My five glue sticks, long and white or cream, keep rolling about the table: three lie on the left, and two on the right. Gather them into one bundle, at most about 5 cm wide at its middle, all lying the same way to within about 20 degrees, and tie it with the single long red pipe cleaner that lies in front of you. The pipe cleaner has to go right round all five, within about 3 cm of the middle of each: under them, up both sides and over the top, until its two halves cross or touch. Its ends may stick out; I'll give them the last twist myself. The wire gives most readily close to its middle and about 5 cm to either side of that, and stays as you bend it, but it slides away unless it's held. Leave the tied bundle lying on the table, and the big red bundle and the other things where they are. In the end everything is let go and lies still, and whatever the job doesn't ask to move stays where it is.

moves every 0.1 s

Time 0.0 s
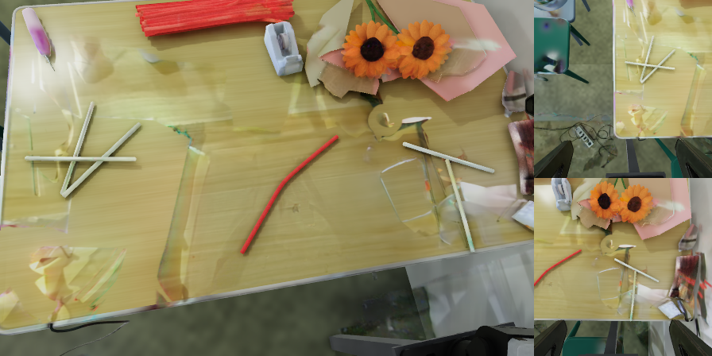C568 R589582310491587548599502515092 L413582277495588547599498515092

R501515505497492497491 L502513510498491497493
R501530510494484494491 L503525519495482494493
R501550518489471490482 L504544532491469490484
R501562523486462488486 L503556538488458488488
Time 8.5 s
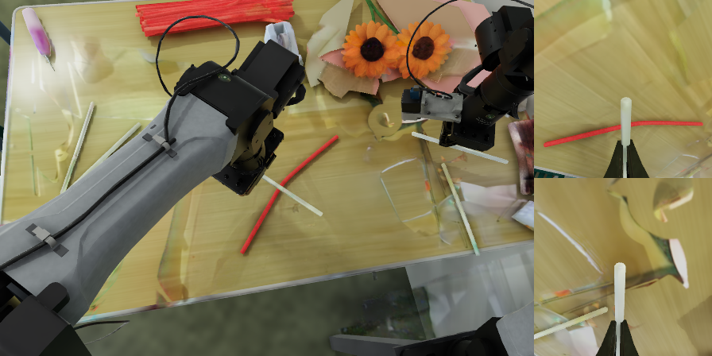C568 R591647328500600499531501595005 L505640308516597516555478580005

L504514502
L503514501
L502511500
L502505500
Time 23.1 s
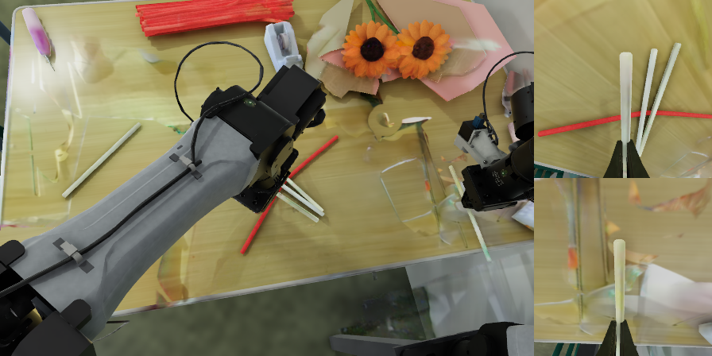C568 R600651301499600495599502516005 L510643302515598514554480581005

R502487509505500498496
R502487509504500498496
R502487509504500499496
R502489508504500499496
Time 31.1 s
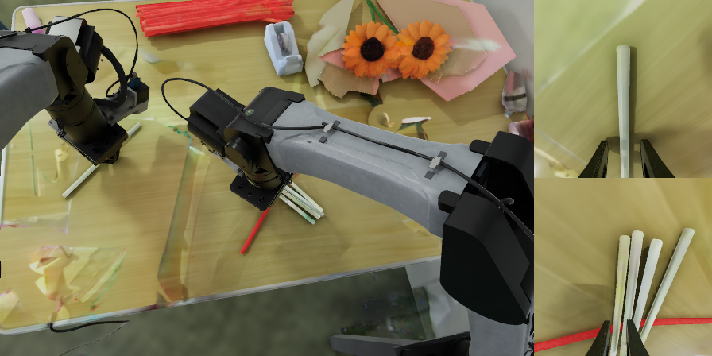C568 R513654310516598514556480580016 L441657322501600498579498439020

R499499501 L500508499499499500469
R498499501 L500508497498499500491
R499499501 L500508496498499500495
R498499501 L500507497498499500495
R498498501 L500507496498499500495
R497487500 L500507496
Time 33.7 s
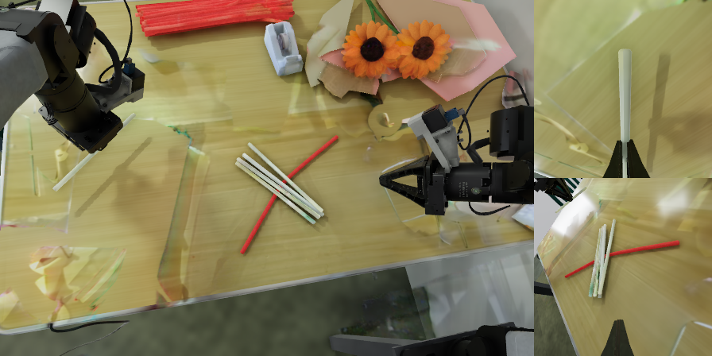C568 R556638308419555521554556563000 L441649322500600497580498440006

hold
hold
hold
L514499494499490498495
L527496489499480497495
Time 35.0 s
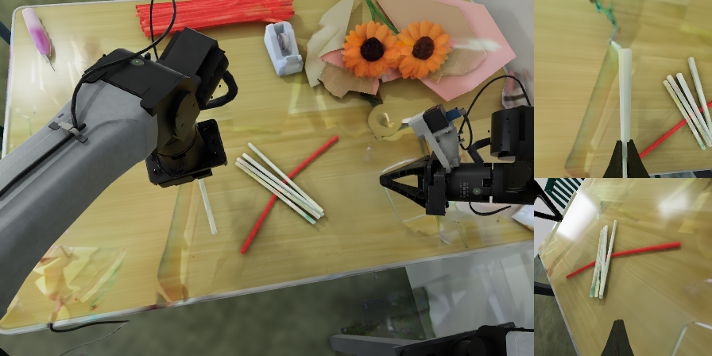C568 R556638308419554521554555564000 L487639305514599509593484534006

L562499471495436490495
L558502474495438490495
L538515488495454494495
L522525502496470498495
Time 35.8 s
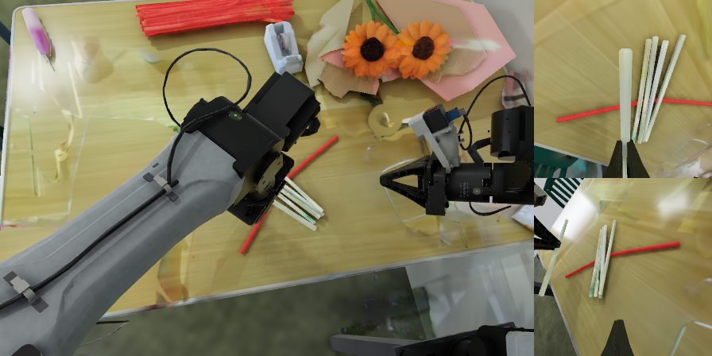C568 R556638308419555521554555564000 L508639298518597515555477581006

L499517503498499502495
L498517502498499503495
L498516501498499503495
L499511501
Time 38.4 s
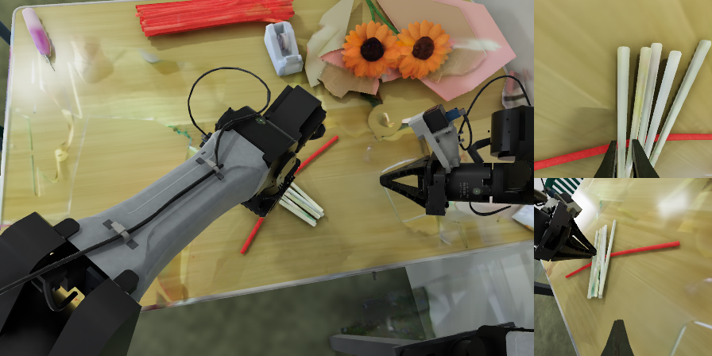C568 R556638308419555521554555564000 L513654304516598514554479581015

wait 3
L499488498
L498476497
L502469501501506500500
L505465505504512500500
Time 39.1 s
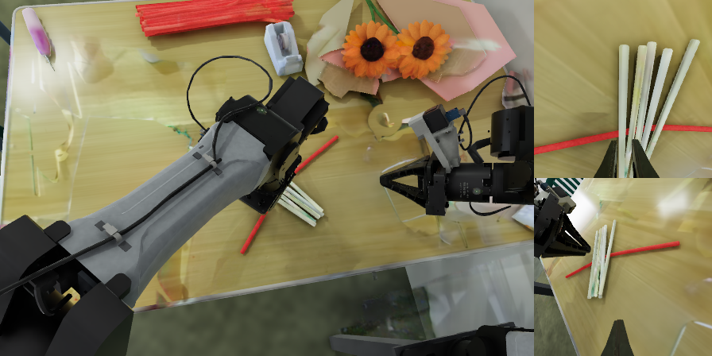C568 R556638308419555521554555564000 L513649304515598513556481581015

L509471508507531502500
L509480507508546505500
L510490507509558508505
L511499506509565510505
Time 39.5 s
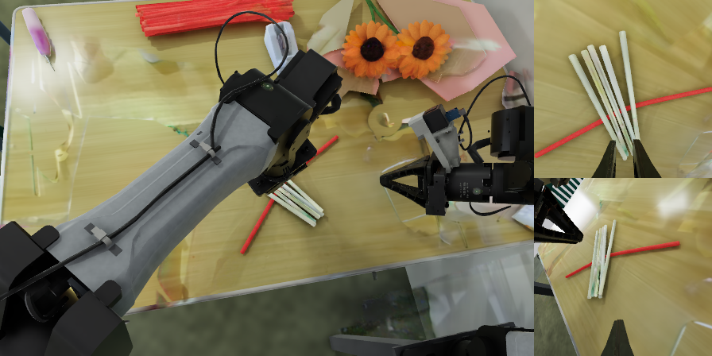C568 R556638308419555521554555563000 L515642308517597514583478551018

L512502506509568511505
L513500507510570511500
L515497508510571510500
L516496507510571510500
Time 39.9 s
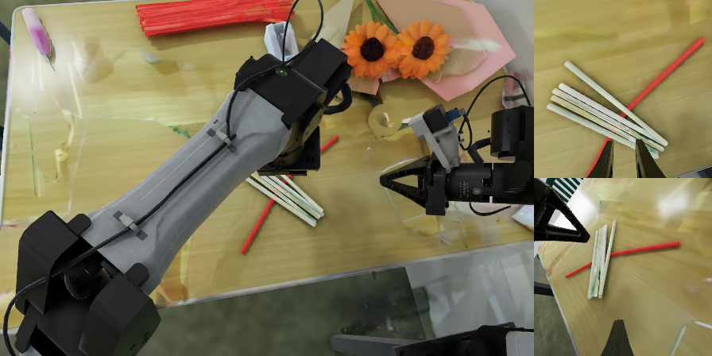C568 R556638308419555521554555563000 L517642312515598511598486489022

L516499507510571509500
L514502506510570509500
L514513505508553507505
L515523505505536505505
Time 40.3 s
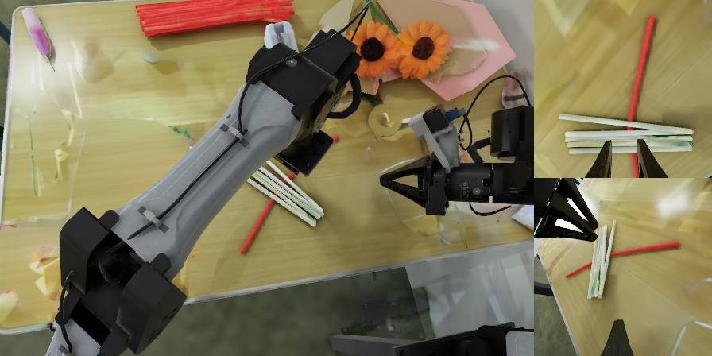C568 R556638308419555521554555563000 L521643317515598511576496436025

L511520501502520503500
L508512499501512502500
L506501497501507500500
L506496497502505499500
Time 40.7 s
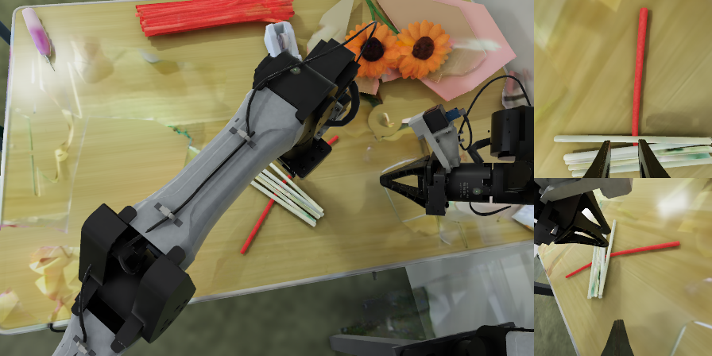C568 R556638308419555521554555563000 L522648318514599510569498428026

L506497496501504499500
L504497494500504500500
L504495495500503500500
L503495495
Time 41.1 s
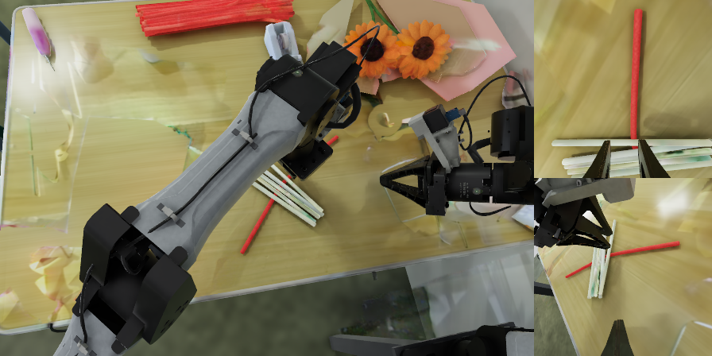C568 R556638308419555521554555563000 L522649318513599510567498426026

L503494497
L501494499
L500495501
L500495501
L500495501
L500495501
L500495501
L500495501
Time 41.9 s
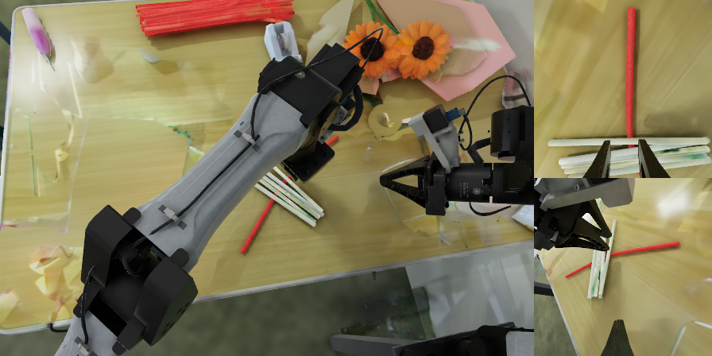C568 R556638308419555521554555563000 L523649317514599510567498426026

L500496501
L500498501
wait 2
L504510501
L507519501
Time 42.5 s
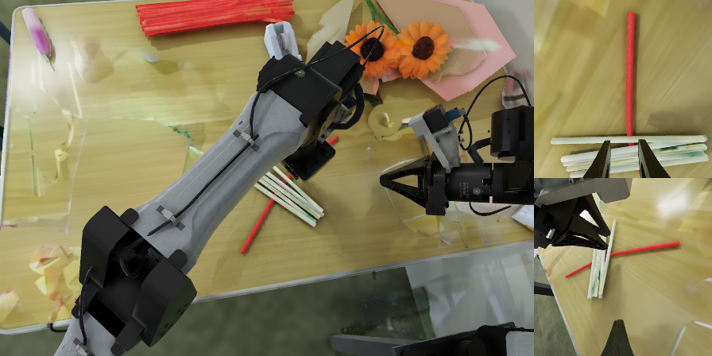C568 R556638308419555521554555563000 L524648318515598511567498426026

L508526501
L505533496498499502500
L503535495497499503500
L502534496497499503500
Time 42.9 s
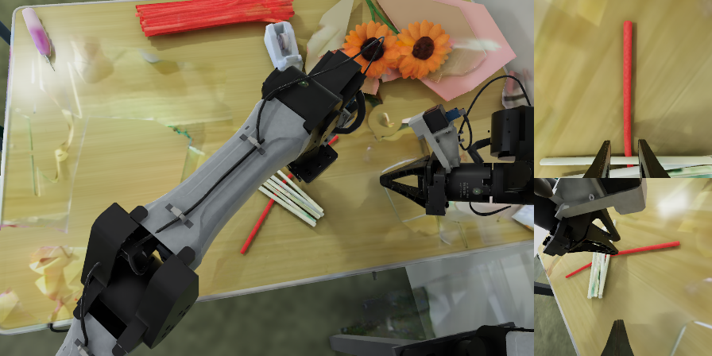C568 R556638308419555521554555563000 L526652319516598513566499425026

L501528497498498502500
L498527496497498503500
L496524493496499504500
L498518496497499503500
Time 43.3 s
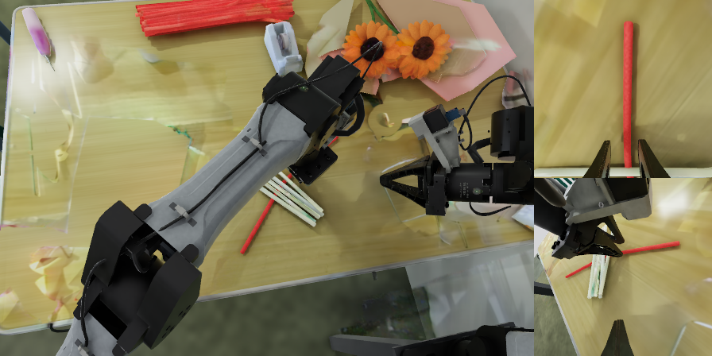C568 R556638308419555521554555563000 L526654319517598513567498426026

L498518496497499503500
L498518496497499503500
L498517496497499503483
L498517496497499503483
L498515497498500502493
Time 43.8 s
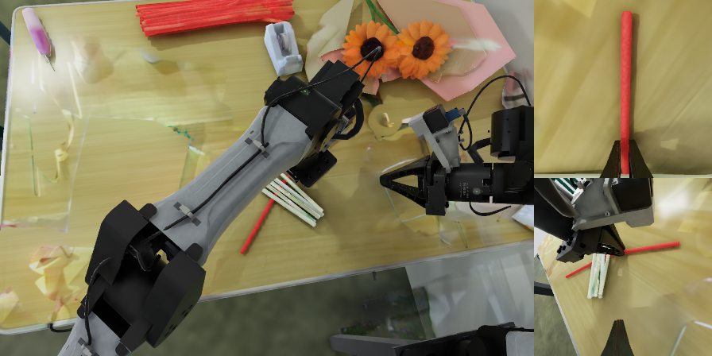C568 R556638308419555521554555563000 L526657318515598511567498426009

L499508499
L498508499
L498508499
L498508499
L498508499
L498508499
L498508498
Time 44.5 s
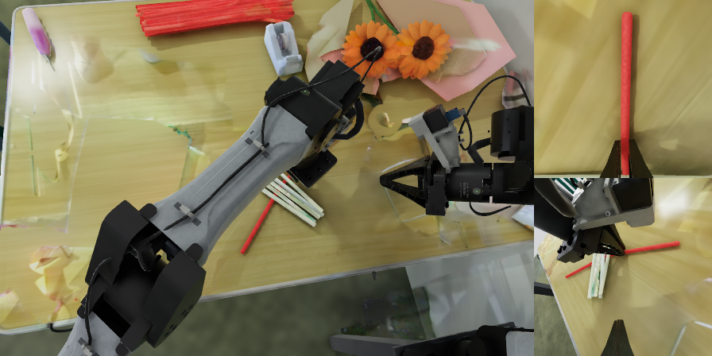C568 R556638308419555521554555563000 L526657318516598512567498426009

L498508498
L497508497498500502491
L497508497498500502491
L498507497
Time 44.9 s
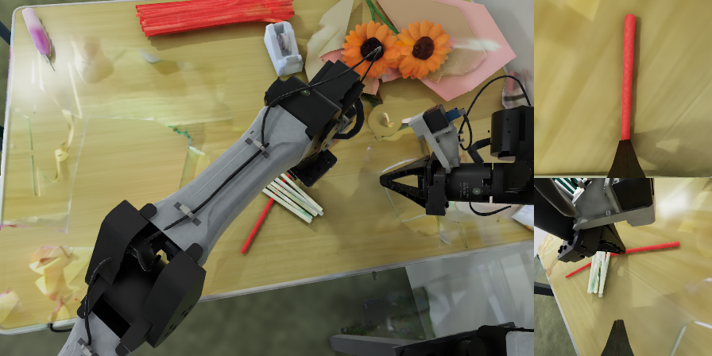C568 R556638308419555521554555563000 L526657319515598512567499426002

L498507497
L498507497
L498507498
L499507498
L500506499
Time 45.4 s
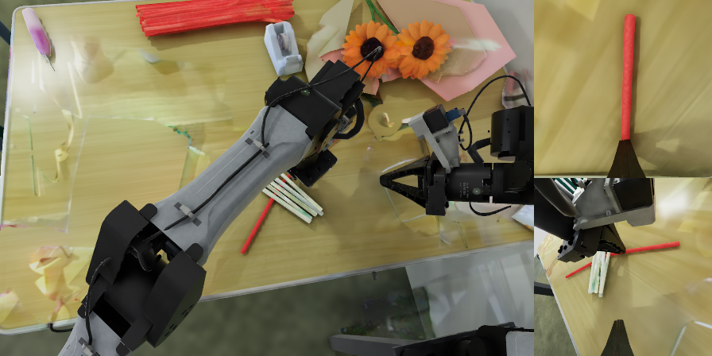C568 R556638308419555521554555563000 L526657319515598512567499426002

L500506499
L499506499
L499506499
L499506498
L499506498
L499506498
L499506498
L499506498
L499506498
L499506499
L499506498
L499506498
L499503499503500496499
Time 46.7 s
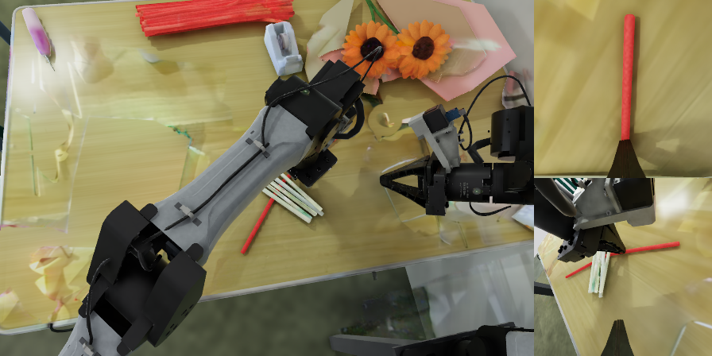C568 R556638308419555521554555563000 L527657319516598513567499426002

L499500499508500491499
L496497496510500488499
L494495495510500486499
L494495493510500485499
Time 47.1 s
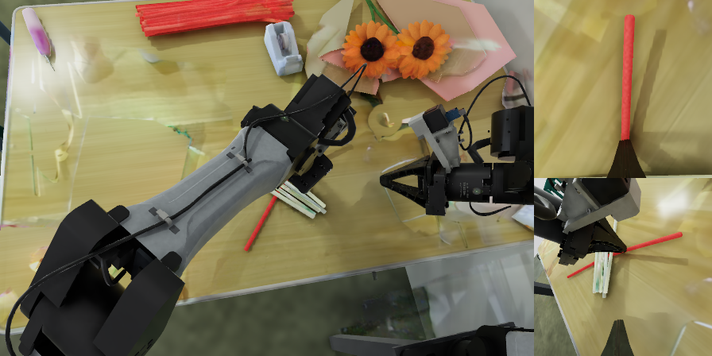C568 R556638308419555521554555563000 L528655320530591528567501426002

L495495491510501485499
L493495491510501485499
L492496490510501485499
L492496490510501485499
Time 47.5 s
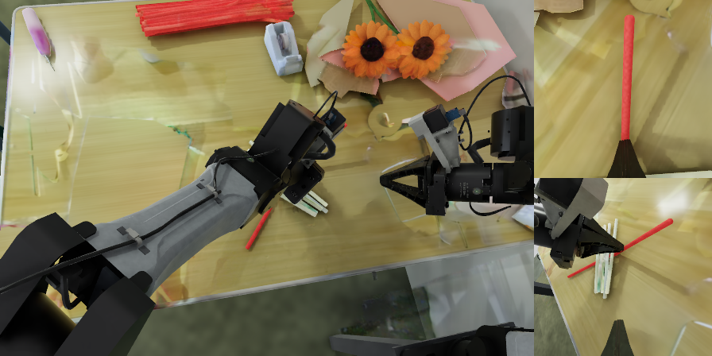C568 R556638308419555521554555563000 L528653320547577543567501425002

L491496490510501485499
L491497490509501485499
L490497489509501485499
L490498489509500485499
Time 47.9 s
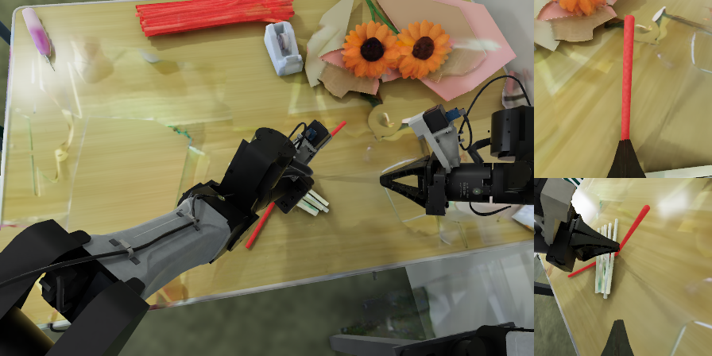C568 R556638308419555521554555563000 L528651319561557555566502425002

L490498489509500485499
L490499490508501486499
L491499493508501486499
L492500495504500491499
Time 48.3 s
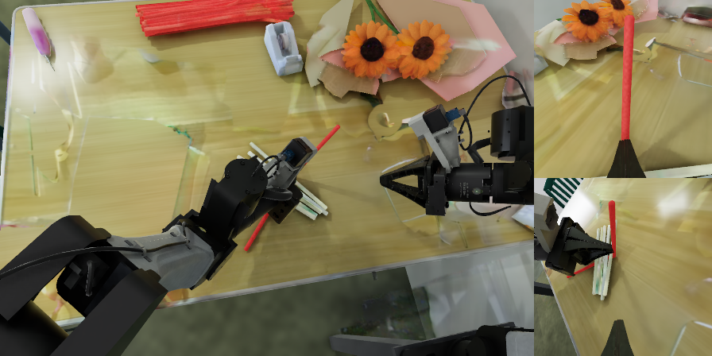C568 R556638308419555521554555563000 L527650317570537561566501425002

L493501497500500497499
L494501498498500500526
L494501498498500500526
L495498499499500499516
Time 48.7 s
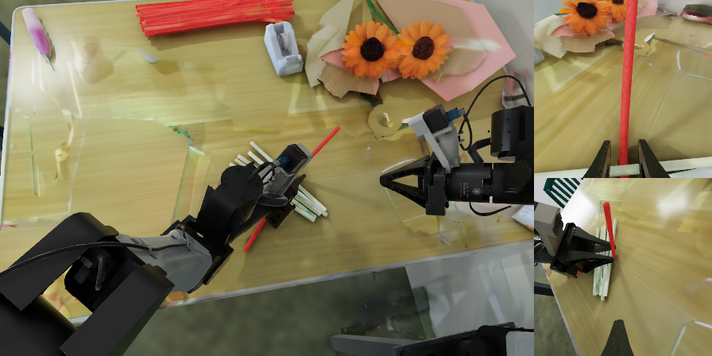C568 R556638308419555521554555563000 L526653316570539560566499425026

L497490502
L496490502
L497490503
L497491503
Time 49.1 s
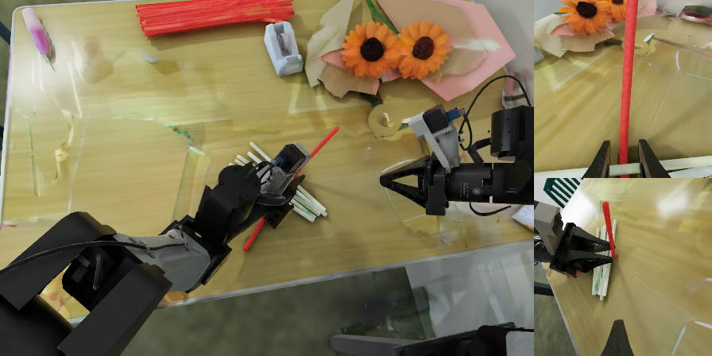C568 R556638308419555521554555563000 L526653316570538560565498424027

L498491503
L491485495
L484479488
L477476474500496500500
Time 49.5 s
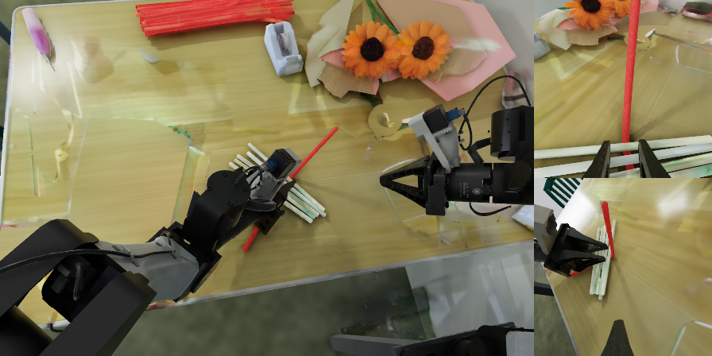C568 R556638308419555521554555563000 L520652312569541560566498425027

L475473465500492501500
L471473450498487503500
L467474441497482504500
L465476437497479504500
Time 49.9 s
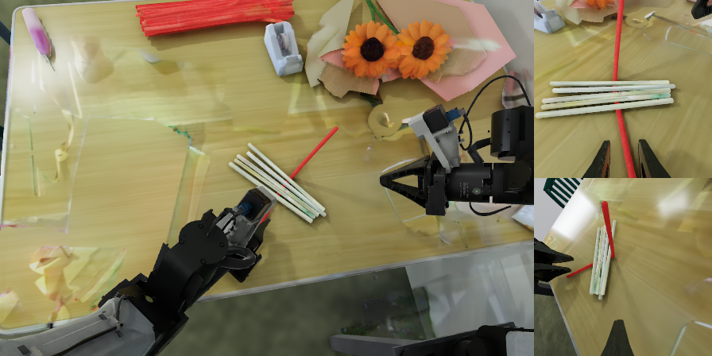C568 R556638308419555521554555563000 L508648291559551563574497433027

L461476442497476504500
L473490469500479502500
L487501495503483498500
L495507507503488498500
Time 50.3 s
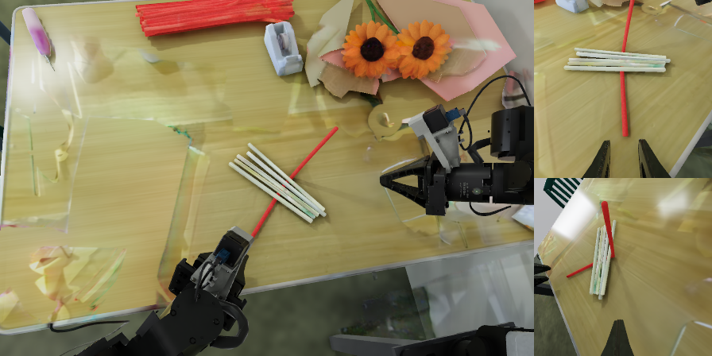C568 R556638308419555521554555563000 L499647279546555570584498446027

L498507504501493500500
L502498503502496500500
L505495503502498499500
L506495502
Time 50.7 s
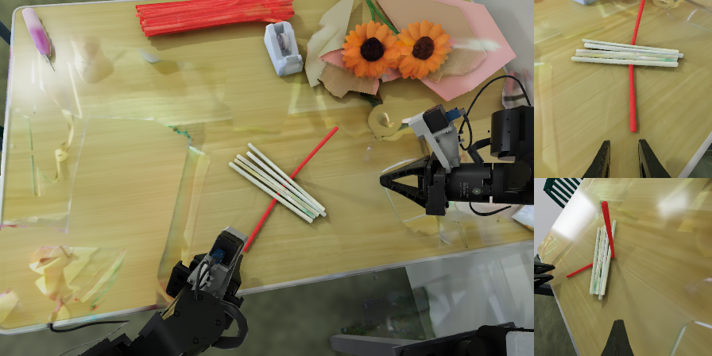C568 R556638308419555521554555563000 L498649279543556571586499449027

L506495502
L506495502
L505495503
L505495503
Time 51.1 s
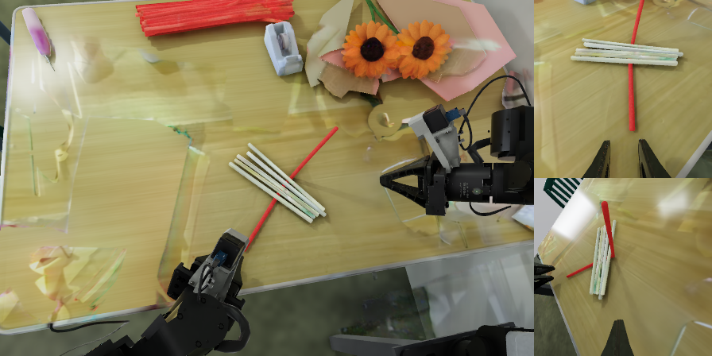C568 R556638308419555521554555563000 L498649279542556572587500450027

L505495504
L504495503
L503497501
hold
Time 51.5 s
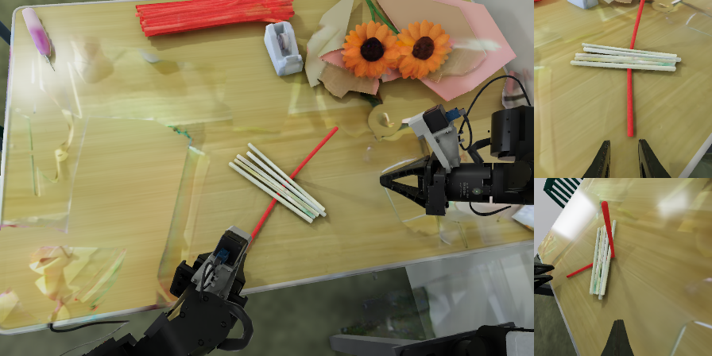C568 R556638308419555521554555563000 L499648280542555572587499450027

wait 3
R491502508 L505506505500501500500
R482504516 L510512510500502500500
R471509525498502500500 L509519509500502501496
R465514530494503500500 L507521504499503502500
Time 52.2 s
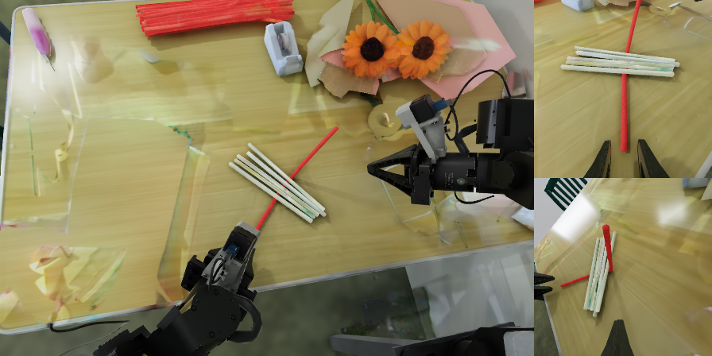C568 R550638313418552523552551568000 L503651282544553573586498449025

R465514531492505499500 L502521502499503502500
R468511534492506499500 L501520502499503502500
R473506532495506499500 L499515501499502502500
R476505530496505499500 L497510500498502503500
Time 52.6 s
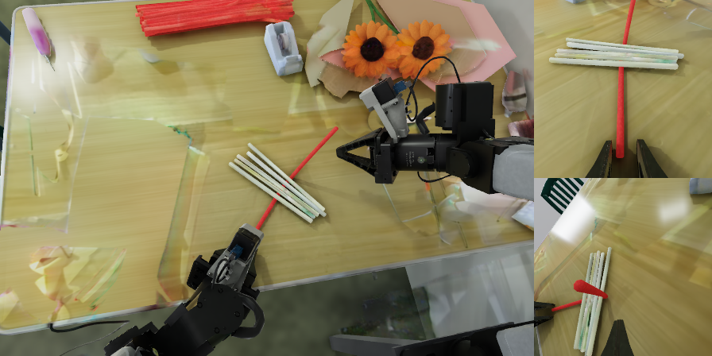C568 R540641322418553523553554565000 L504655283545552573586498449024

R478503526496504499500 L497506500498502502500
R479503526498503498500 L497505500498501502500
R485502519499503498500 L497506499499501502500
R492502514 L497506499499501502500
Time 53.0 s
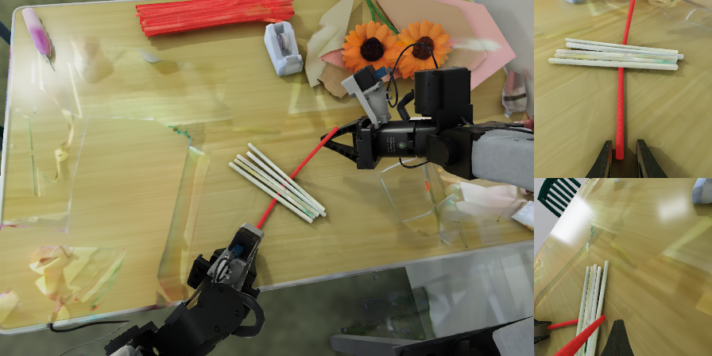C568 R534642327419554522555556562000 L504655283545552572586498448024

R496502510 L496506499499501503486
R497501510 L496505499499501502486
R496501509 L498505498499501502494
R496501508 L499505497
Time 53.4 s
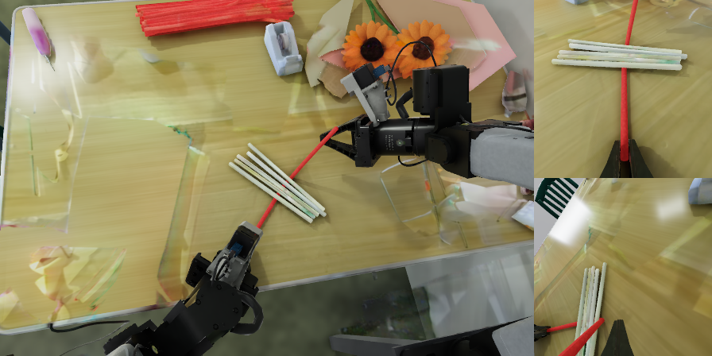C568 R534642328420555523556556561000 L504655284544552573586499449009

R497501506 L499505497
R499501504 L499505497
R499500502 L499504497
R500500501 L499504497
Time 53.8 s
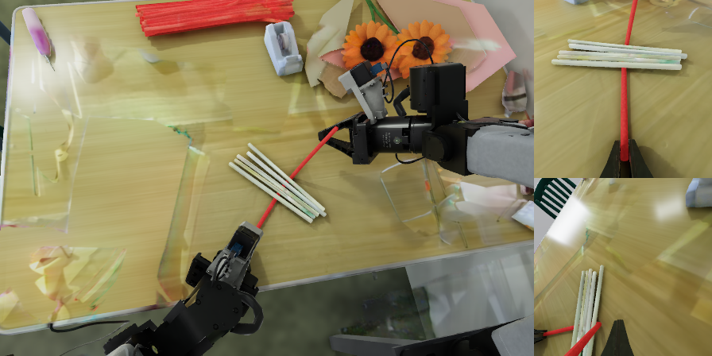C568 R534642329420555524557555561000 L504655284544552573586499448009

L499504497
L499504497
L499504497
L499504497498501501491
L499504498498501501491
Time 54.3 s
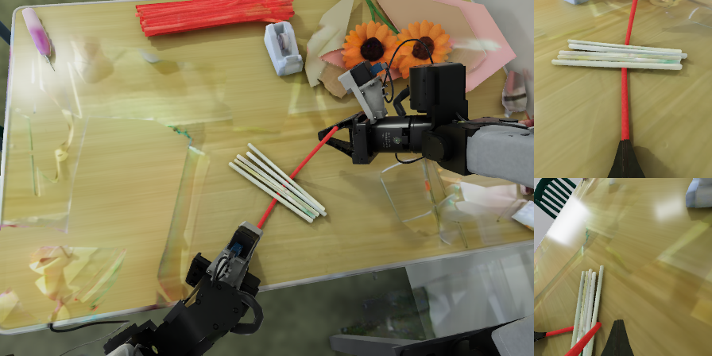C568 R533642329420555524557555561000 L504655284544552573586499448001

L500503498
L500502498
L500502498
L500502498
L500502498
L500502498
L500502498
L500502498
L500502498
L500502498
L500502498
L500502498
L500502498
L500502498
L500502498
L500502498
L500502498
L500502498
R492497493505500497500 L500502498
R485494487510500494500 L500502498
R482495480515501489500 L500502498
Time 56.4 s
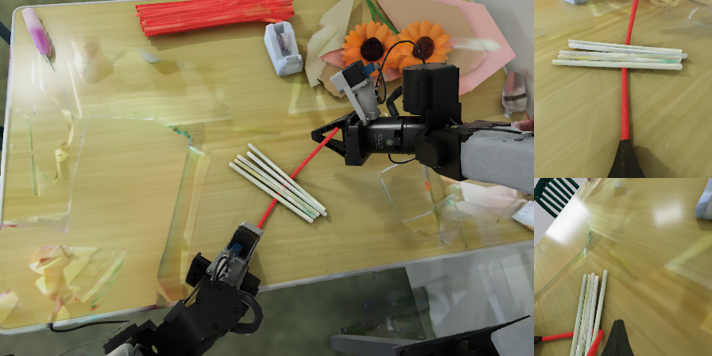C568 R529641328421555526556548567000 L504655284544552573586499448001

R486496479518504486500 L500502498
R491498483522506483500 L500502498
R495501486524507480500 L500502498
R495506484523507480500 L500502498
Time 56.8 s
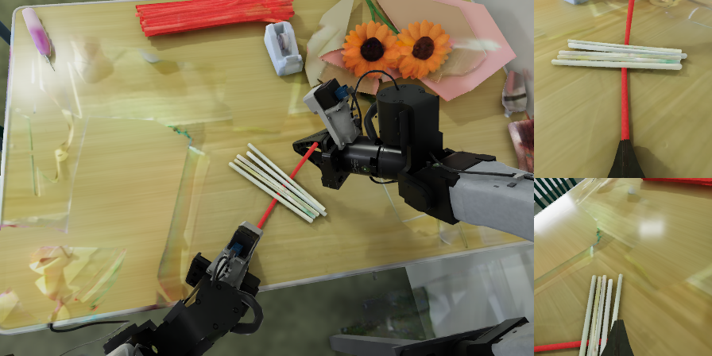C568 R521638321428557539560523577000 L504655284544552573586499448001

R493507483522507482500 L500502498
R494512482515508486500 L500502498
R495516483509508490500 L500502498
R497521485508508491500 L500502498
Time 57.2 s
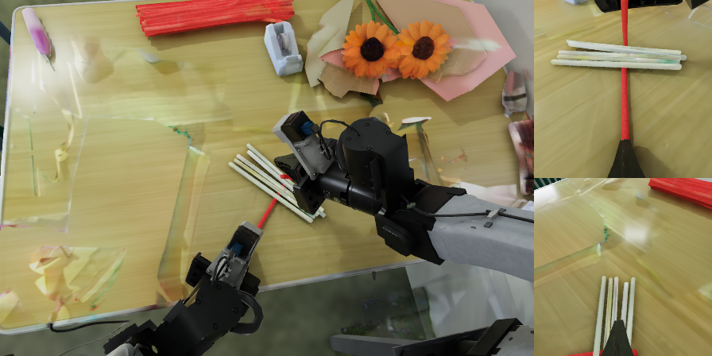C568 R513639315434556550561502579000 L504655284544552573586499448001

R498527485507507490500 L500502498
R503534486505507489500 L500502498
R507534489504507489500 L500502498
R509529492504507490500 L500502498
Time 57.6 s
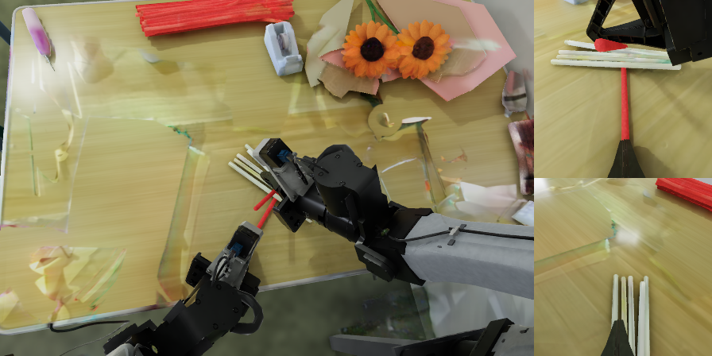C568 R509645311438555555562492578000 L504655284544552573586499448001

R509527492504506490500 L500502498
R511521494503506492500 L500502498
R514517496501505493500 L500502498
R515512497500505495500 L500502498
